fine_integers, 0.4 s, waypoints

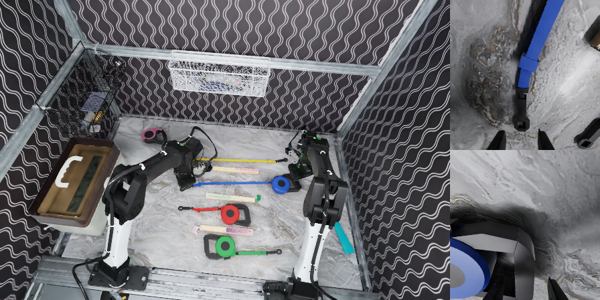R 449 -341 50, -1 0 -100, 44 -90 0, 40. L 370 134 49, -1 0 -100, -88 -48 1, 30. Camera -90 -47 995, 57 3 -82, 9 -100 3
44936,-34088,4983,-30559,-7171,98,4034,36952,13399,4858,26999,-15993,-126,2966

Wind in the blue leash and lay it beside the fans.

44585,-34184,1227,-30593,-7037,81,4078,37018,13523,237,26788,-16338,44,3066
